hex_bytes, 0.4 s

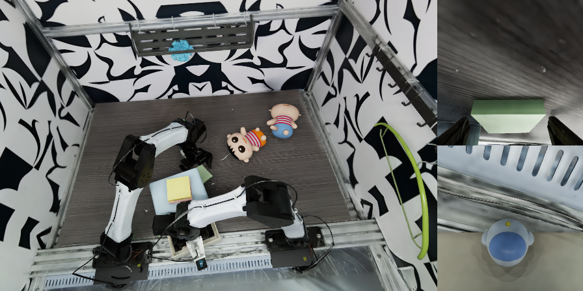R -108 887 189, 0 100 0, -93 -1 -37, 87. L -92 893 457, 28 91 -31, 76 -1 65, 78. Camera 909, -2 83 55, 100 2 0

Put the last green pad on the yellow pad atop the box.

83B7F16D07EF7BF80A00F80080080080080080091B
